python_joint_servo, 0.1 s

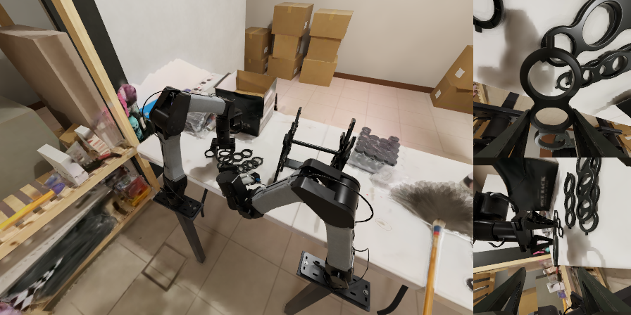R joints 86 110 53 35 43 105, 154 156 124, 74 62 -28, -21 -19 -96, 78. L joints -13 99 72 -73 9 -40, 248 222 89, -22 -12 -97, 45 -89 0, 59. Camera -276 -107 706, 63 32 -71, 45 -89 0
right.servo_j([1.494, 1.926, 0.930, 0.603, 0.752, 1.835])
right.gripper.move(0.078)
left.servo_j([-0.235, 1.735, 1.251, -1.279, 0.163, -0.691])
left.gripper.move(0.059)

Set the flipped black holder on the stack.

right.servo_j([1.494, 1.925, 0.925, 0.614, 0.756, 1.821])
left.servo_j([-0.225, 1.793, 1.352, -1.247, 0.117, -0.456])
left.gripper.move(0.048)
